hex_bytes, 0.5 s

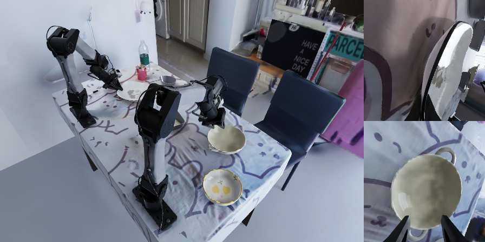R 158 665 711, 44 89 16, 85 -34 -40, 44. L -363 750 1119, 72 68 -14, 67 -74 -12, 5. Camera 791, 0 67 74, 100 0 0

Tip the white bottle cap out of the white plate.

80080080080080080086F7F57A58228627E37DCFFF
